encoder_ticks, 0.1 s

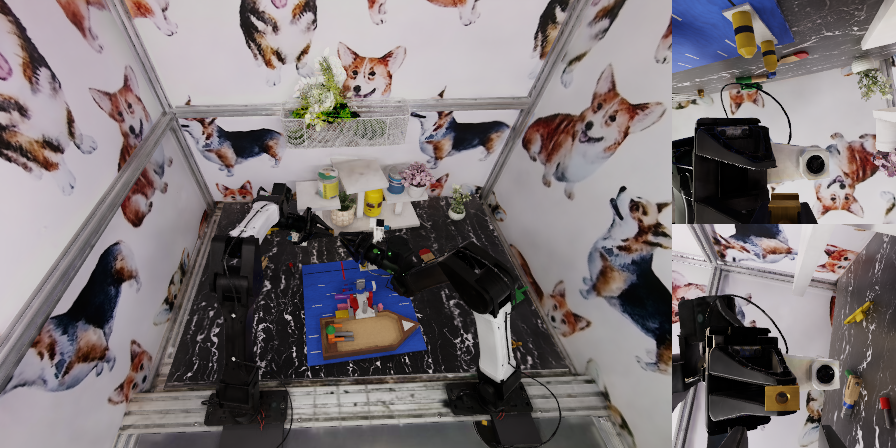R joints 33 119 54 66 -21 79, 415 42 165, 58 81 2, 16 -9 -98, 34. L joints -8 126 106 -55 64 -96, 438 88 169, -2 -90 -44, 98 -10 17, 14. Camera -145 74 863, 66 -1 -75, -3 -100 -2
2419,3406,2663,2802,1814,2949,34,1953,3485,3258,1426,2772,956,14

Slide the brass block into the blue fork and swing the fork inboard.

2419,3406,2663,2802,1814,2949,35,1953,3489,3256,1425,2774,956,0
